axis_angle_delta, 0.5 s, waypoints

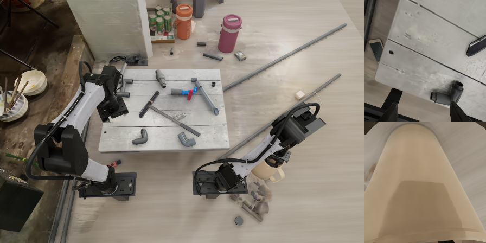R 119 -514 178, -27 2 -96, -53 -83 14, 28. L 255 201 411, 7 4 -100, 43 -90 -1, 58. Camera -178 -49 1177, 47 -3 -88, -3 -100 2

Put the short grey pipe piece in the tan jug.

right position: 0.8 -1.5 5.2; rotation: -0.86 -0.51 -0.01 5.1; gripper: 2.8
left position: 0.0 -0.1 0.2; rotation: -0.67 -0.74 -0.06 0.7
